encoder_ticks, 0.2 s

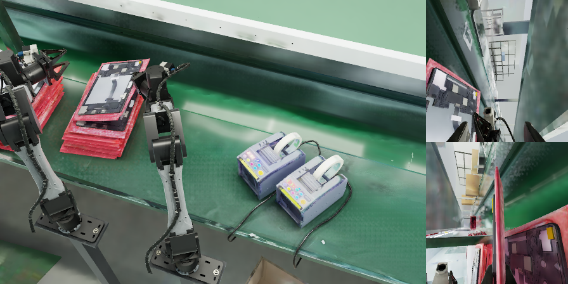R joints 31 128 87 26 -24 75, 507 188 154, 56 80 -23, -1 -28 -96, 10. L joints 44 106 67 28 69 -75, 433 394 241, 91 -42 -7, 3 -10 99, 50. Camera -379 -421 1203, 55 21 -81, 33 -94 -1
2396,3509,3043,2346,1775,2905,10,2553,3254,2805,2370,2830,1197,50

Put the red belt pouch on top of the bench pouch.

2396,3496,3013,2367,1722,2910,0,2553,3253,2807,2362,2856,1176,51
